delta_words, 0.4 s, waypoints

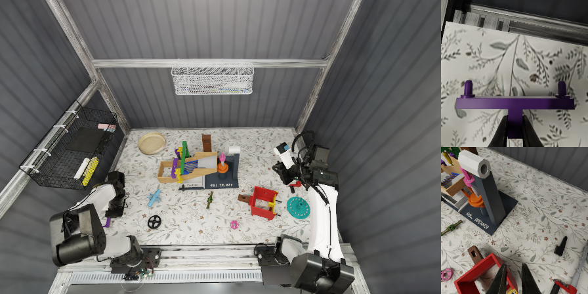R 227 639 405, -45 64 62, 81 0 58, 16. L -503 851 291, -44 89 -11, -19 3 98, 13. Camera 894, -1 78 63, 100 1 0

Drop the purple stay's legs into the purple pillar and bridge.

R right 0 tipaway 0 close 1 L right 40 up 12 tipaway 3 cw 1 tipright 9 close 13
